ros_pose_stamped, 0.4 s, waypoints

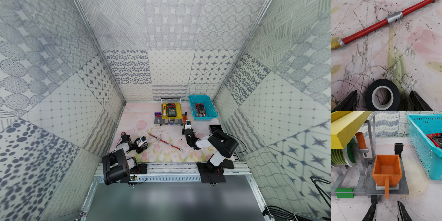R 349 -145 84, 95 0 -31, 0 -100 0, 25. L 189 249 20, 37 -64 -67, -87 -50 -1, 70. Camera -113 57 887, 63 -1 -77, -1 -100 0
right_pose: {position: {x: 0.3490, y: -0.1454, z: 0.0840}, orientation: {x: -0.810, y: -0.001, z: -0.587, w: 0.002}}
right_gripper: {position: 0.0252}
left_pose: {position: {x: 0.1895, y: 0.2489, z: 0.0195}, orientation: {x: 0.792, y: -0.458, z: 0.351, w: 0.199}}
left_gripper: {position: 0.0695}

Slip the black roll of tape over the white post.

right_pose: {position: {x: 0.3491, y: -0.1454, z: 0.0843}, orientation: {x: -0.809, y: -0.001, z: -0.587, w: 0.002}}
right_gripper: {position: 0.0262}
left_pose: {position: {x: 0.1900, y: 0.2497, z: 0.0194}, orientation: {x: 0.793, y: -0.457, z: 0.350, w: 0.201}}
left_gripper: {position: 0.0483}
